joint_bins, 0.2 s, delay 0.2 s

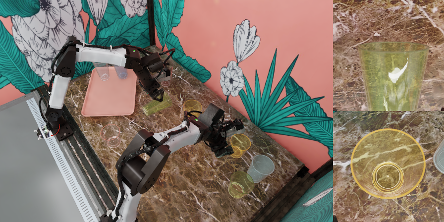R joints 9 111 81 -21 25 27, 505 -298 111, 62 -32 -71, -46 -89 1, 91. L joints -24 119 101 -51 1 -21, 441 101 95, 30 -16 -94, -9 -99 14, 91. Camera 39 -508 873, 38 50 -78, 79 -61 0

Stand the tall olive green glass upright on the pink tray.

128 128 128 128 128 128 255 128 157 166 99 134 133 255
